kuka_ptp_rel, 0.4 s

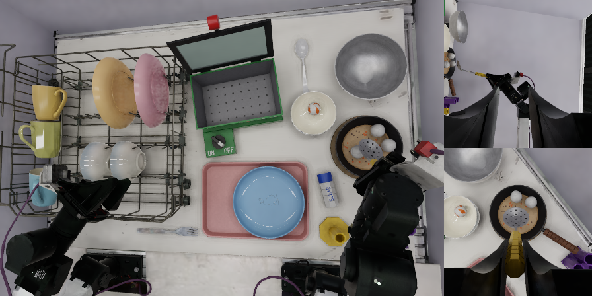R joints -11 64 64 -40 18 18, 297 -405 253, 65 -44 -62, -59 -81 -5, 16. L joints -22 46 33 15 15 -98, 269 112 339, 80 -60 2, 7 12 99, 33. Camera 288 -206 876, 8 19 -98, 0 -98 -19

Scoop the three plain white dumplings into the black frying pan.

R: PTP_REL {A1 0.03, A2 0.15, A3 0.22, A4 -0.13, A5 0.14, A6 0.08}
R: GRIP(0.0)
